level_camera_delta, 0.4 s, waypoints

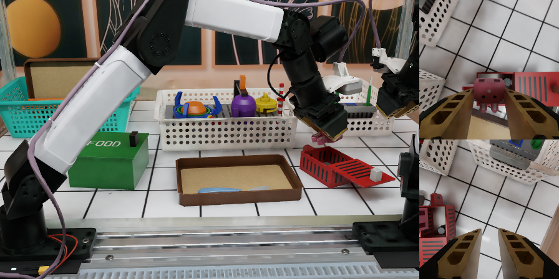R 382 290 876, -17 91 39, 91 -1 41, 24. L 236 314 834, 44 87 20, 42 0 -91, 42. Camera 403, 0 37 93, 100 0 0

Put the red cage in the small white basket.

R499499497499500501501 L499500500500500500489
